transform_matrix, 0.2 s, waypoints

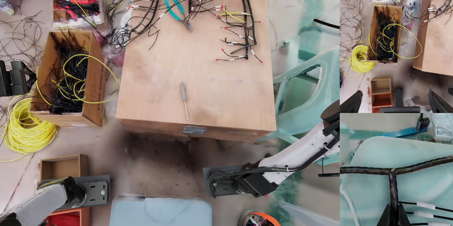R 287 -745 197, -14 -69 -71, -97 24 -5, 11. L 273 309 312, 47 -2 -88, 0 -100 3, 92. Camera 51 -15 731, 28 -5 -96, -7 -100 3
right matrix: -0.210 -0.968 -0.135 0.287 -0.677 0.244 -0.694 -0.745 0.705 -0.055 -0.707 0.197; gripper: 0.011
left matrix: 0.884 0.000 0.467 0.273 0.012 -1.000 -0.023 0.309 0.466 0.026 -0.884 0.312; gripper: 0.092

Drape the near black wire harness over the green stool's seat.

right matrix: -0.212 -0.968 -0.137 0.287 -0.691 0.247 -0.679 -0.745 0.691 -0.049 -0.721 0.188; gripper: 0.000
left matrix: 0.884 0.000 0.468 0.273 0.012 -1.000 -0.023 0.309 0.468 0.026 -0.884 0.313
